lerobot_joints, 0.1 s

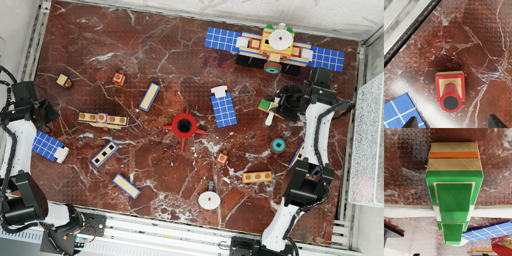R joints -7 132 112 -66 -29 98, 469 -281 74, 13 48 -87, -97 25 -1, 47. L joints 22 97 64 -43 -7 -23, 317 452 68, 18 19 -96, 71 -70 0, 54. Camera 126 -62 1361, 17 3 -98, 15 -99 0
{"right_j1.pos": -7.4, "right_j2.pos": 131.9, "right_j3.pos": 111.9, "right_j4.pos": -66.0, "right_j5.pos": -29.4, "right_j6.pos": 97.8, "right_grip.pos": 50, "left_j1.pos": 21.7, "left_j2.pos": 97.2, "left_j3.pos": 64.5, "left_j4.pos": -43.5, "left_j5.pos": -6.6, "left_j6.pos": -22.7, "left_grip.pos": 57}

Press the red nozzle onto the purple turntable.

{"right_j1.pos": -7.4, "right_j2.pos": 131.9, "right_j3.pos": 111.9, "right_j4.pos": -66.0, "right_j5.pos": -29.4, "right_j6.pos": 97.8, "right_grip.pos": 50, "left_j1.pos": 22.0, "left_j2.pos": 99.8, "left_j3.pos": 64.0, "left_j4.pos": -41.1, "left_j5.pos": -6.7, "left_j6.pos": -23.9, "left_grip.pos": 59}
